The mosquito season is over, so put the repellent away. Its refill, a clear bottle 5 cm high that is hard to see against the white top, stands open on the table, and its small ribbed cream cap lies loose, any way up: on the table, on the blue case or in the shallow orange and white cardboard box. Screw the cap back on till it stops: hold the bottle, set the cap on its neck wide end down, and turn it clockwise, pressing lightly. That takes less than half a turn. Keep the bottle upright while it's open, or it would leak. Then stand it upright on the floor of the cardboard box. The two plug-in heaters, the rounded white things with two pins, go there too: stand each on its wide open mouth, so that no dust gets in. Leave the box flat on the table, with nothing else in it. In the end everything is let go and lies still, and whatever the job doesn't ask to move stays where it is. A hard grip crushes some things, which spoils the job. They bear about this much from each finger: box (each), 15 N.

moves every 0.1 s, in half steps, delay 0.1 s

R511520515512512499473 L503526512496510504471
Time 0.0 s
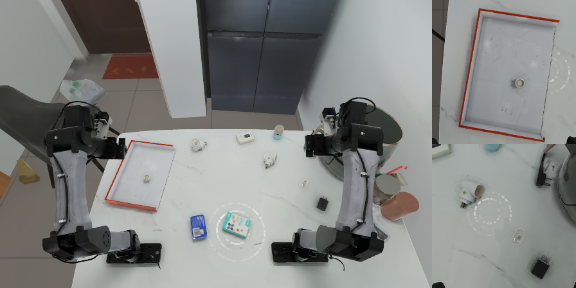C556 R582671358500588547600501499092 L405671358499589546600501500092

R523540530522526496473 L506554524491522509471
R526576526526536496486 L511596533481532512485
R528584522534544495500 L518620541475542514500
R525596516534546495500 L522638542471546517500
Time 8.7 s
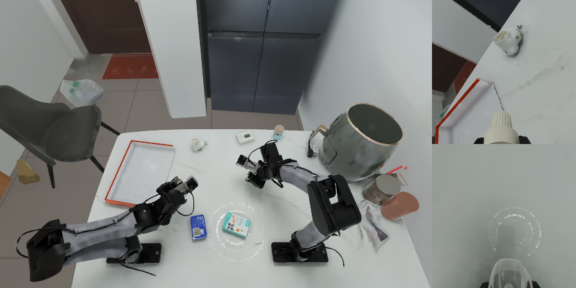C556 R525737364451584523542499591027 L457713351512541590558571460024

R423492493496452504490 L499504506504496502490
R453492486494472505490 L500504504
R472494482492482505490
R484496479490488505490
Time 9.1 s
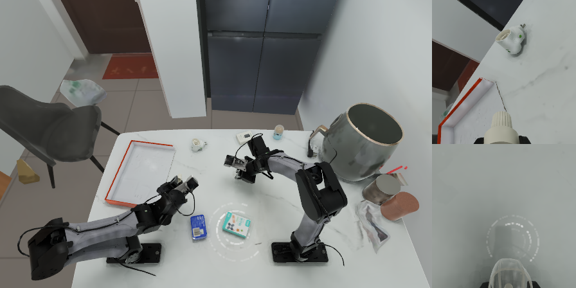C556 R516736366447583514522497598027 L457713351510539591558572462024

R484496479490490505490
R484494483492492505490
R485494485492492505490
R487494487494494503490
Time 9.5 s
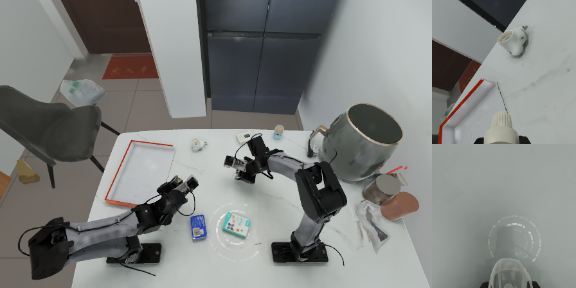C556 R515736365446583512520499598027 L457713352510538592559572463024

R491498489494496503490
R495500490
R500500496
hold
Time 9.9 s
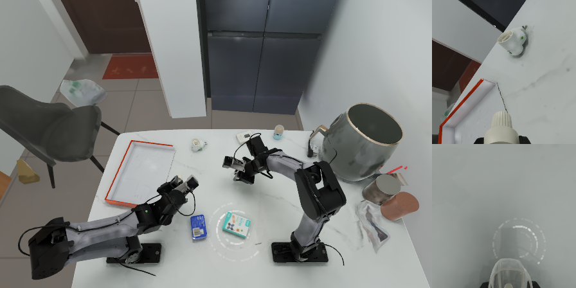C556 R514736363444583508517502599027 L457713352510539592559572463024

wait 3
R499510508504500500490
R495520512506500501490
R495530512506500501490
R497536510506500501490
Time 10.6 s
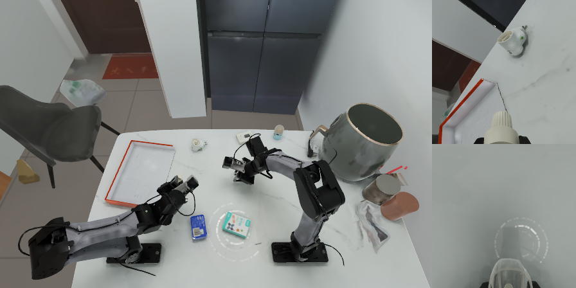C556 R513737363445583507517503599027 L457713352510539592559572463024

R500540502
R505544492500500500490
R507534489
R505522493
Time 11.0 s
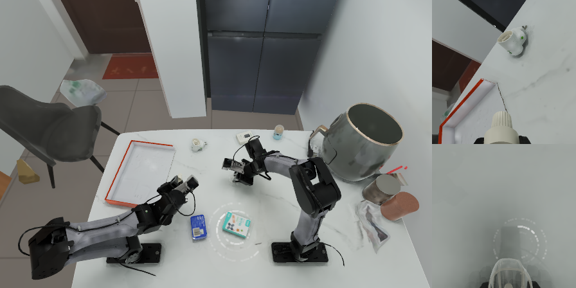C556 R513742364445583507517503599027 L457713352510539592559572463024

R504512496502500500531
R504512496502500500531
R504512496502500500525
R503512494
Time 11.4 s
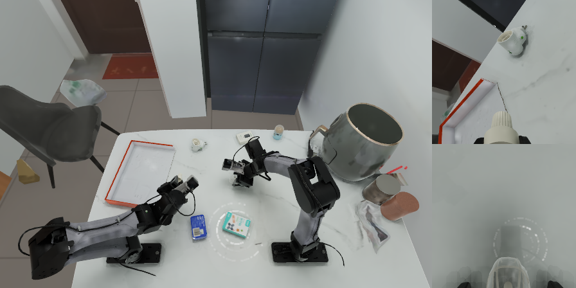C556 R513742364444583508517502599056 L457713351510539592559572463024

R505512493
R504508496
hold
hold
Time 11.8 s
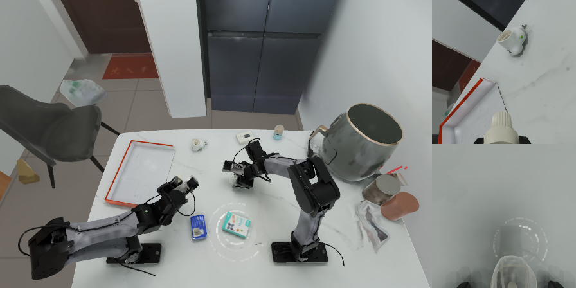C556 R513744363444583508517502599056 L457713351510539592558572463024

R517476482490502497500
R529452463478504496500
R515404465458520506500
R494354482449536517500
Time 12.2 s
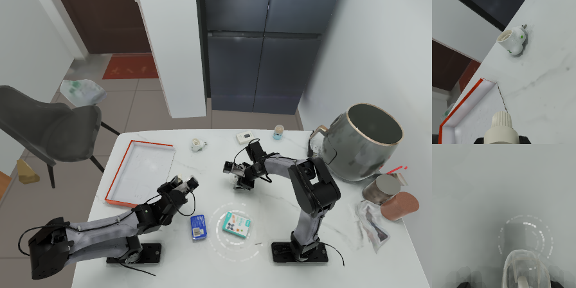C556 R515743360446584503517508598056 L457713351510539592558572463024

R451352508434554526494
R421376513418564529494
R405418498398564523500
R400450487385562518500
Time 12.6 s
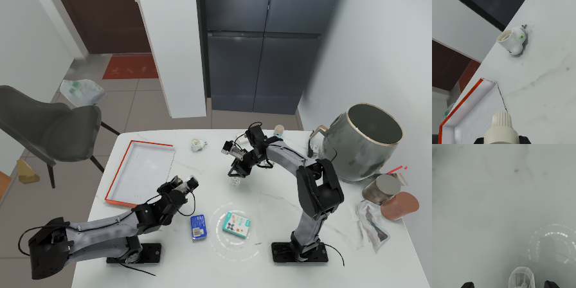C556 R507723366435576498535532588051 L457713351510539592558572463024

R400462477376558511500
R404456476376556505500
R404448478377554499500
R406450476375550495500
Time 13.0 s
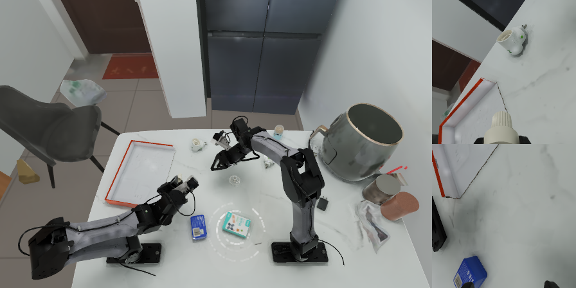C556 R490719366427565479550572548051 L457713351510539592559572463024

R411456472377544489500
R415460471376540483500
R429468472392532481500
R439470471406524480500
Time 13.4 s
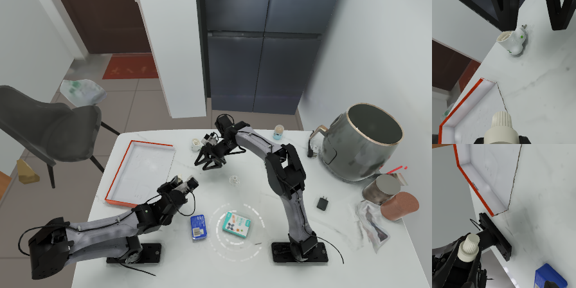C556 R476715365422553466556583502051 L457713351510539592559572463024

R456478476430516484500
R467482485453510490500
R485488487467506493500
R493488493477504494500
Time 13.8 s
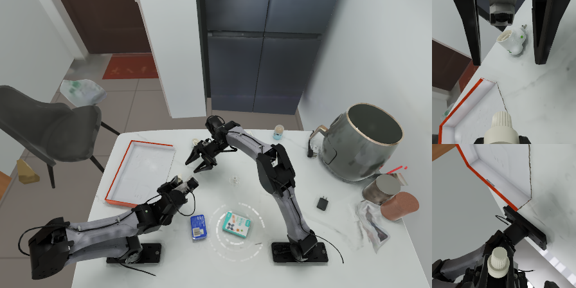C556 R467713363422544456559575470051 L457713351510539592559572463024

R497488494484502495500
R497490494488502495500
R499492494488502495500
R499492494488502495500
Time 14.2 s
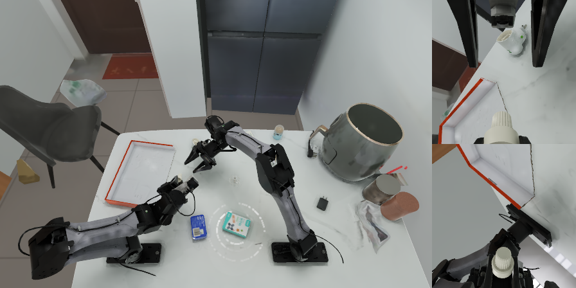C556 R467712363422543455559573467051 L457713351510539592559572463024

R499494494490500497500
R499496494494500497500
R499500494
hold
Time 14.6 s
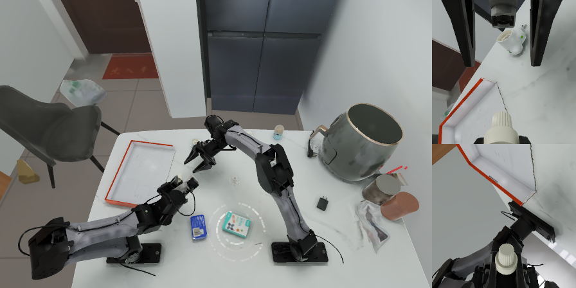C556 R467711362422542454560571463051 L457713351510539592559572463024

hold
hold
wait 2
R478508498502502502500
R455516494504504504500
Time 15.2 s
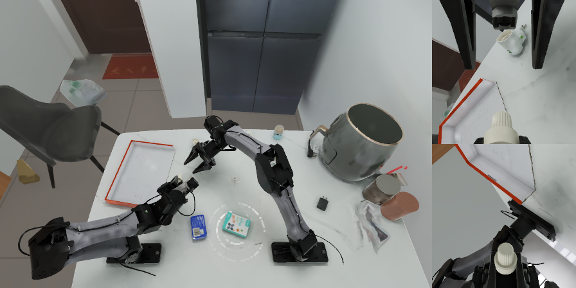C556 R466711362422542453561570462051 L457713351510539592559572463024

R446524483504504504500
R448530476504502502500
R460522479504500502500
R471514489508500501500
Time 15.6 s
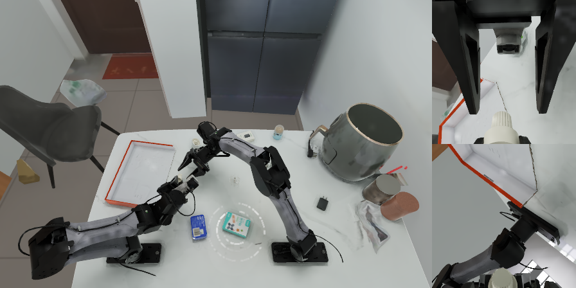C556 R459715356423541451561569461051 L457713351510539592559572463024

R486514497508502499500
R494516503506504499500
R501514508506504499500
R501508510508504499500
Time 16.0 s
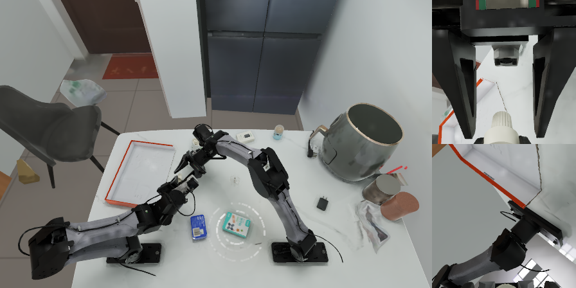C556 R457716354423541451561569461051 L457713351510539592559572463024

R501504510508504499500
R501504510510504499500
R501504510510502501500
R501504510510502501500
R501504510510502501500
R501504510508502499500
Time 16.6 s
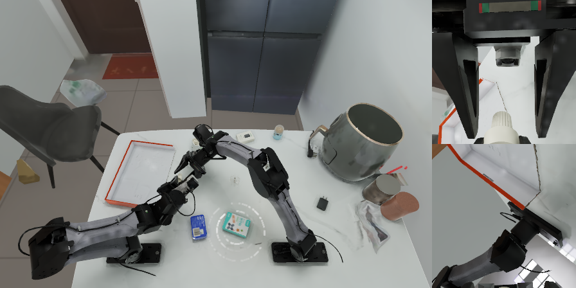C556 R457717354423541451561569461051 L457713351510539592559572463024

R503500508506502499500
R501496506
R500494502
R500494500
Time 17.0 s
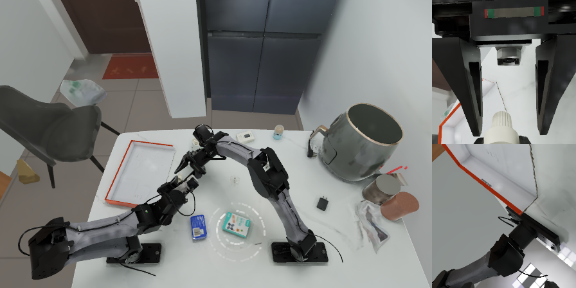C556 R457718355423543453562569462051 L457713351510539592559572463024

R502492500
R502492500
R500492500
R500492498
R500492498
R500492498
R500492500
R500492500
R500492500
R500494498
R500494498
hold
